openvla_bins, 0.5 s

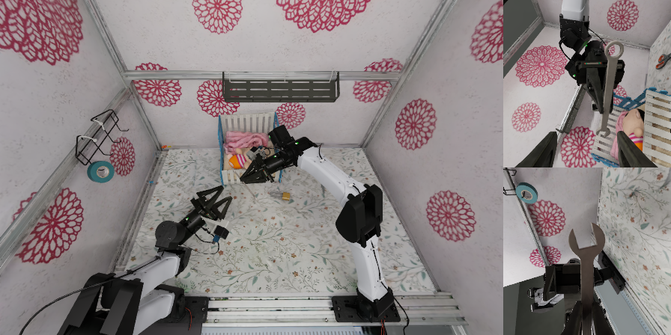R -24 40 689, -88 46 9, 38 58 72, 11. L -86 87 635, 74 -64 20, 33 60 72, 61. Camera 804, -1 -64 -77

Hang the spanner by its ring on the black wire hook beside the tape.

121 128 125 124 126 130 0 134 129 129 131 128 138 166
